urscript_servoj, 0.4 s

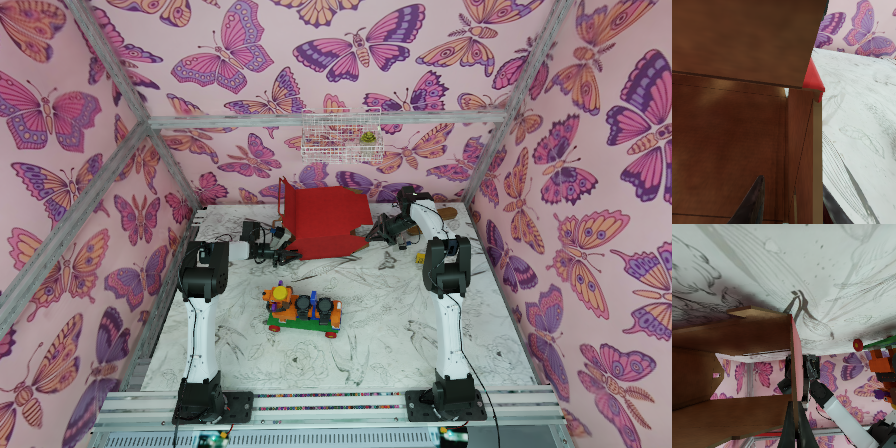R joints 4 141 126 -70 -50 102, 483 -137 105, -1 76 -65, -99 6 9, 2. L joints -4 140 87 -4 76 50, 470 111 46, 7 -98 -20, -99 -10 12, 34. Camera -107 -27 906, 63 0 -77, -1 -100 -1
servoj([0.0676, 2.4655, 2.2057, -1.2279, -0.8673, 1.7767]) # right
rq_move(248) # right
servoj([-0.0684, 2.4469, 1.5232, -0.0782, 1.3270, 0.8681]) # left
rq_move(161) # left

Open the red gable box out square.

rq_move(255) # right
servoj([-0.0719, 2.4037, 1.5158, -0.0927, 1.3360, 0.8700]) # left
rq_move(162) # left
